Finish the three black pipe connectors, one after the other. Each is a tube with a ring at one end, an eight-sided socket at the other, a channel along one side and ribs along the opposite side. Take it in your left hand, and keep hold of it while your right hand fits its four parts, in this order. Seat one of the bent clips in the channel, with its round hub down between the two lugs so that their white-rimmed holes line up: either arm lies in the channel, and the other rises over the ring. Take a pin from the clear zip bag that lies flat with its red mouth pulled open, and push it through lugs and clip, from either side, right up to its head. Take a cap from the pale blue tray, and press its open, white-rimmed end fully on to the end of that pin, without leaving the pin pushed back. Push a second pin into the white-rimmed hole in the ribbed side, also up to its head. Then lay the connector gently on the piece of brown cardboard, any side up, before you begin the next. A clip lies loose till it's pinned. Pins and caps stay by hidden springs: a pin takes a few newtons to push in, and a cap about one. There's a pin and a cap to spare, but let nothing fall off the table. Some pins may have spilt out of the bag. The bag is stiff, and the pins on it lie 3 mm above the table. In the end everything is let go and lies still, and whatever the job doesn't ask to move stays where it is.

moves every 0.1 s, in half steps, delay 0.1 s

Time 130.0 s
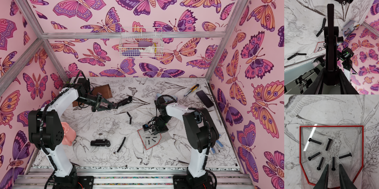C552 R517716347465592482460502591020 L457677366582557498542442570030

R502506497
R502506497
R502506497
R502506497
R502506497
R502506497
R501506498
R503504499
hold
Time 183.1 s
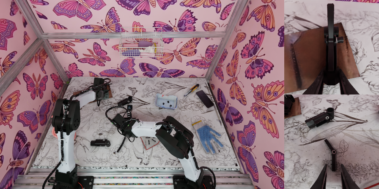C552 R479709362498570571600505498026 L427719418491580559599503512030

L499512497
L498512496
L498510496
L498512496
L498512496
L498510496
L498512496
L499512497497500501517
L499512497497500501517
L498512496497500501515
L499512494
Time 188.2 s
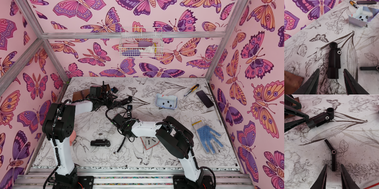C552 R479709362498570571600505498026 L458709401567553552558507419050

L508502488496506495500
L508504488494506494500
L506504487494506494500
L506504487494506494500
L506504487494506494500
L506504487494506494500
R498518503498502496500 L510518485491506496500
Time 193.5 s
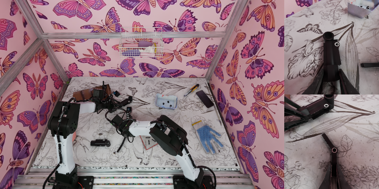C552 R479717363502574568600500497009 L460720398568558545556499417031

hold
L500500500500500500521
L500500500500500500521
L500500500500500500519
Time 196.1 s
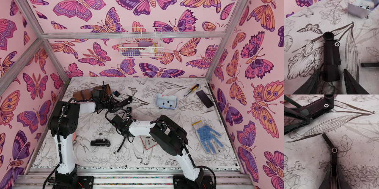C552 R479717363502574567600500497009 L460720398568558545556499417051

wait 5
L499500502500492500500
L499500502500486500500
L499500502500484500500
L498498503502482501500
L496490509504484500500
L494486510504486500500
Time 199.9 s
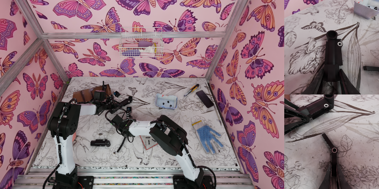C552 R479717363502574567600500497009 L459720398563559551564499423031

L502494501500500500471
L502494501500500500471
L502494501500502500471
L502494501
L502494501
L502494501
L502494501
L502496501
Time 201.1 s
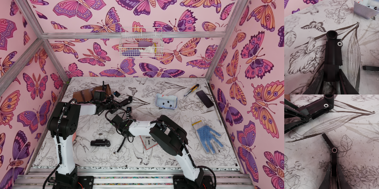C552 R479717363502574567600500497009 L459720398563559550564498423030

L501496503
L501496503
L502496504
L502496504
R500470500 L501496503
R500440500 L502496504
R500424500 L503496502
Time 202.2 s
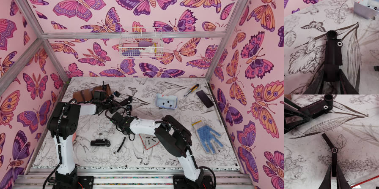C552 R481709360502578563600497501009 L459720398563560550564498423030

R500436474482468521492 L503496502
R505450463474460522492 L502496504
R502444461472456525492 L501496503
R494438461476456527492 L501466503
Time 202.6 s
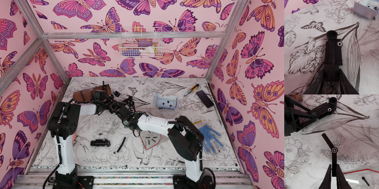C552 R484702357489584553599505513009 L459720398563560550564498423030

R490438460477456528492 L502436501
R489448462482462524492 L502424504
R490450460482460524492 L505412492498504496490
R494448458479458525492 L507418471486508496490
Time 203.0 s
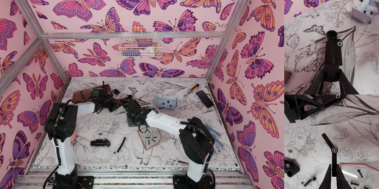C552 R486697353474589537595517527009 L459713398563560550564498423030

R493450467485466524492 L506448466482508495490
R494442465484464525492 L510470447471514493490
R492436461483460527492 L511490431460518491490
R492428457481454530492 L512496415453520491490
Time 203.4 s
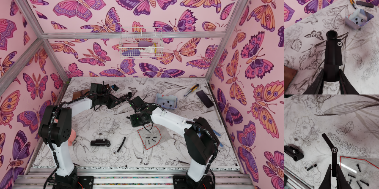C552 R489696349465591521590526536009 L460703393565563543561491422030

R490418456480452535492 L511488409450522489490
R490412456481452538492 L513482406451524488490
R492414450479450536492 L513478406452524486490
R493416448476450537492 L513480402449524486490
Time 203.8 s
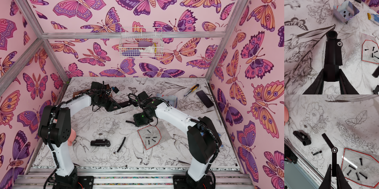C552 R492691345455589500579540546009 L461702381569569522554471421030

R495422445475450536492 L511482398448522485490
R498432444473450535492 L511484398446522484490
R501442439469448533492 L511488398443522485490
R501446446469450533492 L511490398440522485490
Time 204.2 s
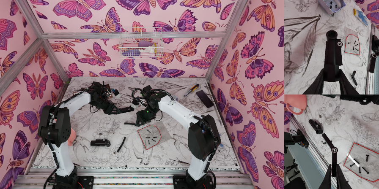C552 R493684340446582479563556554009 L462698367573569500545453424030

R499448457471454534492 L512496403440520485490
R497454465481466530492 L510504421449516486490
R492466483488478526492 L510504428455514488490
R487474499494488525492 L510500440460512488490
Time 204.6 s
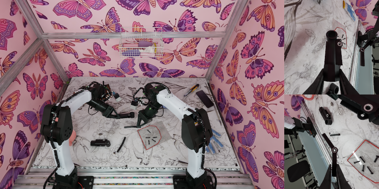C552 R495682338446573458548568556009 L462695356574564481537437432030

R481478514498494522492 L512498448464510489490
R481484519499498521492 L512500460469506489490
R482482517501500520492 L509504468473504490490
R480478516503500518492 L509504475477502492490
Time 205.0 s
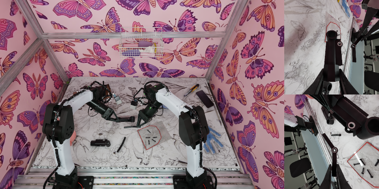C552 R494683339444569454543571555009 L463694350574561472533430436030

R479476518504500519492 L507506478478502493490
R479478522504500519492 L509506479478502493490
R480480520505500518492 L509506479478502493490
R482478517505500518492 L509506482478500493490
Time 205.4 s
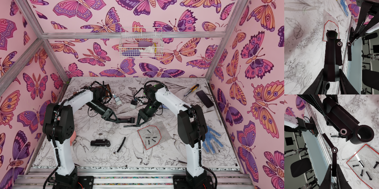C552 R494684341443568454542572555009 L462694349574560469532428438030

R484474511505500518492 L509506482478500493490
R483472508505498518492 L508506484481500493490
R483470508505500515492 L510506485481500493490
R483472508505500515492 L509508487481500493490
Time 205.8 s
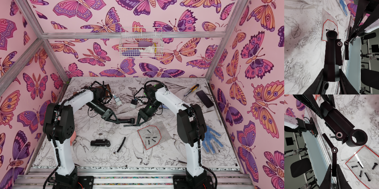C552 R494685342443568454542572555009 L463693348574559468531427439030

R484472506505500515492 L509508487480500494490
R485472505503500514492 L508508488482500495490
R485472505503500514492 L508508488483500494490
R485474505503500514492 L508506488483500494490
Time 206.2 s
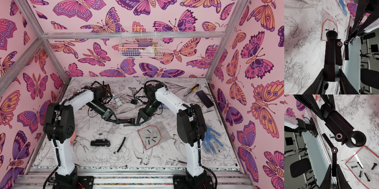C552 R493685342442568454542572555009 L463693348574558467531427439030

R485474505503500514492 L508506488483498494490
R485474505503500514492 L508508488482498495490
R485474505503500514492 L508508488483498494490
R485474505503500514492 L508508488483498494490
R485474505503500514492 L508508488482498495490
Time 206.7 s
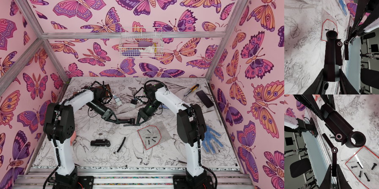C552 R493685342442568454541572555009 L463693348574558467530427439030

R486476503503500514492 L508508488482498495490
R490482501503500509492 L508508488483498494490
R494488501503500507492 L508508488482498495490
R497490501 L508508488482498495490
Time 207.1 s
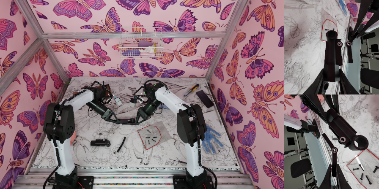C552 R492683343439565455538574555009 L463693348574558467530427439030

R497490501 L508508488482498495490
R497492501 L508508488482498495490
R500492500 L508508488482498495490
R500492500 L506506490484498495490
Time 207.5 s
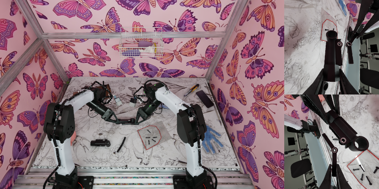C552 R492683343439565455538574555009 L463694347575557466530426440030

R500492500 L504504493489500498490
R500492500 L503500495494500498490
R500492500 L500498496
R500492500
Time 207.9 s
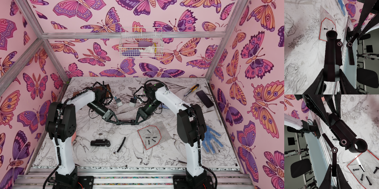C552 R492683343439565455538574555009 L464694346575555464530423444030

R500492500
R500492500
R499492497
R501494498
R501494498
R501494498
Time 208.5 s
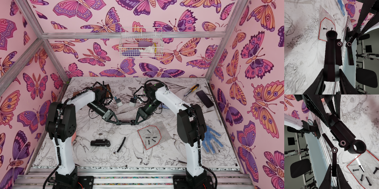C552 R491683343438565455537574555009 L464694346576554463529422445030

R501494498
R501494498
R501494498
R501494498
R498498499500502504492
R497504501496504509492
R497510501494504513492
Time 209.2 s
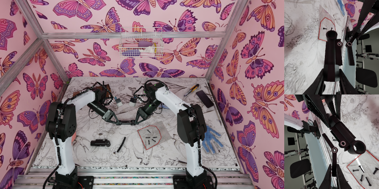C552 R491682343437564455537575556009 L464694346576554463529422445030

R497514501492504512492
R496510500496502509492
R497506498
R497506498
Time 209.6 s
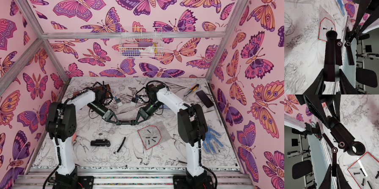C552 R491684344433560455534578553009 L464694346576554463529422445030

R498504496
R499504497
R500506496
R500506496
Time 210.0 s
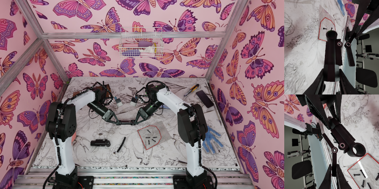C552 R491684344432559456533578553009 L464694346576554463529422445030

R500506496
R500506496
R500506496
R500504496
R500504496
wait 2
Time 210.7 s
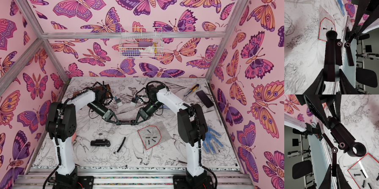C552 R491684343433559455533578553009 L464694346576554463529422445030

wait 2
R497506505
R496512509
R494516513
R495516511
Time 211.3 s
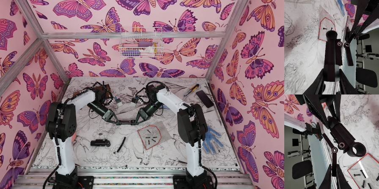C552 R491684344432559455533578553009 L464694346576554463529422445030

R494520513
R493524515
R491528518
R491528518
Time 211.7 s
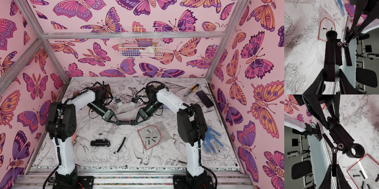C552 R490685344432559455533578553009 L464694346576554463529422445030

R492522516
R494516513
R495514511
R495514511
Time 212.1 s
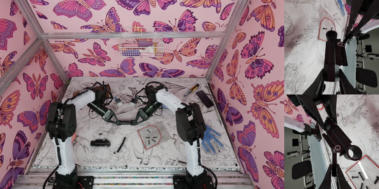C552 R490687345432558455533578553009 L464694346575554463529422445030

R495514511
R495514511
R495512511
R495512511
R497512508
R498508506
R498508506
